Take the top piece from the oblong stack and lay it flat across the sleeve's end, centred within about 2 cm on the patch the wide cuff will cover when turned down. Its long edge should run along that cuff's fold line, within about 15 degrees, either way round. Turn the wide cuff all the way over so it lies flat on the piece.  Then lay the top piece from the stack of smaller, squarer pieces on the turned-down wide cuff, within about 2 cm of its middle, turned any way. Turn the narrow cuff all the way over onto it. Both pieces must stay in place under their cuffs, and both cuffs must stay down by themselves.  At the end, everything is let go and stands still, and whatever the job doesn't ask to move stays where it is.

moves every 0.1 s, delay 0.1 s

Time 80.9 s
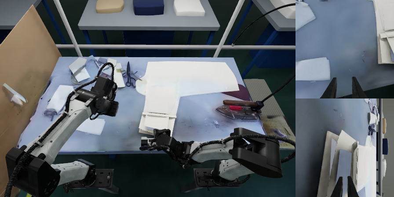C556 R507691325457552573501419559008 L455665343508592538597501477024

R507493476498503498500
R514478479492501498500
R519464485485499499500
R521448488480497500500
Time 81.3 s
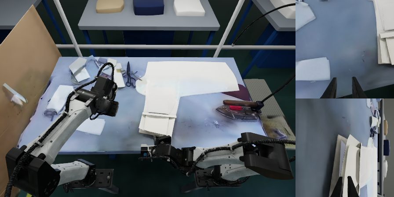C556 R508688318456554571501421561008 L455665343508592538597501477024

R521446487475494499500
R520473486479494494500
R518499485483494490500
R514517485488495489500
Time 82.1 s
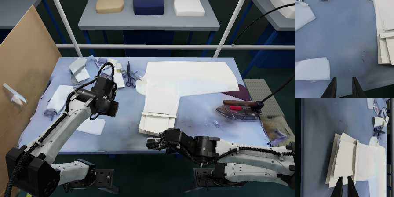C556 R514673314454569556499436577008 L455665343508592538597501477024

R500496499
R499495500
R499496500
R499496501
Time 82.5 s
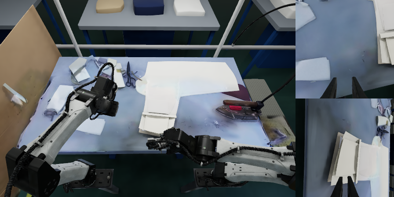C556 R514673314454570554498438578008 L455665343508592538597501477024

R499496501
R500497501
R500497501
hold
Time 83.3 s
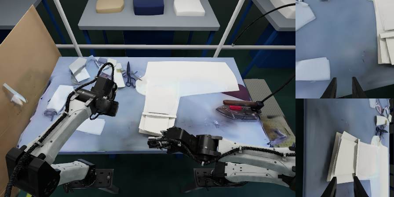C556 R518670316454569556503439579047 L455665343508592538597501477024

R528494504496502499540
R531499503494500496537
R537498506493502496518
R527497503495500497500
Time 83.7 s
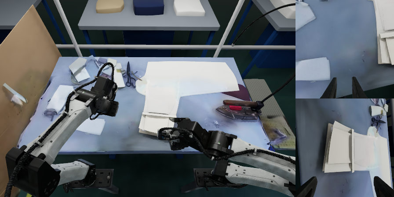C556 R528666321457570557512442580093 L455665343508592538597501477024

R520500498495497497500
R517503497494496496500
R518502499495497497500
R515500498496497497500
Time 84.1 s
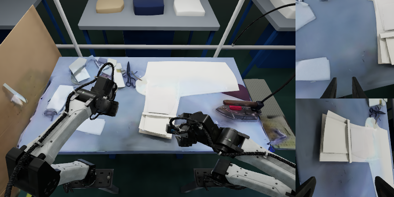C556 R536664323459572556515445582093 L455665343508592538597501477024

R511501497497496498500
R508501496497495498500
R507502497497496498500
R506501497497496498500
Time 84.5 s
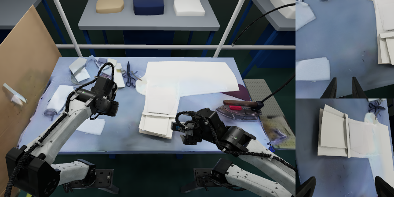C556 R540664324460573555516447583093 L455665343508592538597501477024

R506501498497496498500
R506500498498496498500
R503501497498496498500
R500502496499495498500
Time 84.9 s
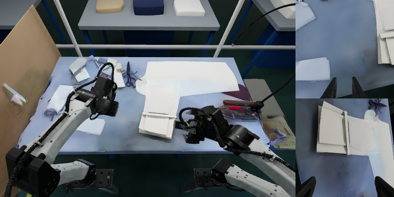C556 R542663324460574554516448584093 L455665343508592538597501477024

R498503496499496498500
R498503496499496499500
R498503497499496499500
R498503497499496499500
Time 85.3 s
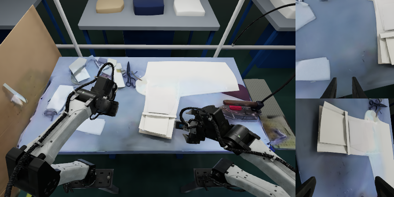C556 R542663324459574553515448584093 L455665343508592538597501477024

R499503497499497499500
R500503498
R500502499
hold
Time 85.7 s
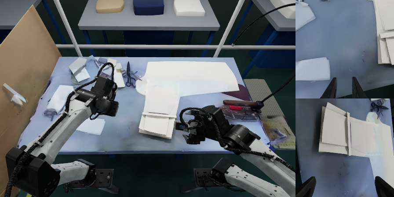C556 R541663323458575552513449585093 L455665343508592538597501477024

hold
hold
hold
hold
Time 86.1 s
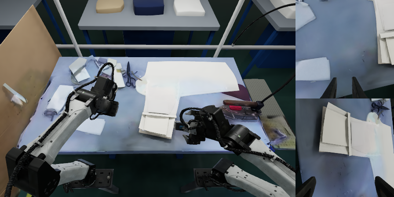C556 R541663323458575551512449585093 L455665343508592538597501477024

hold
hold
hold
hold
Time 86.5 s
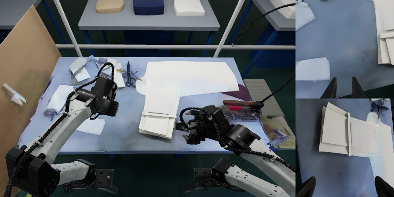C556 R541663323458575551512449585093 L455665343508592538597501477024

hold
hold
hold
hold
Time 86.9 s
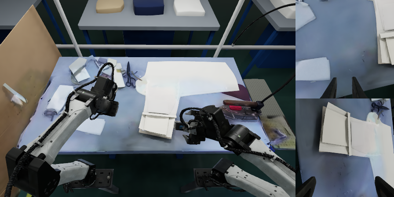C556 R541663323458575551512449585093 L455665343508592538597501477024

done
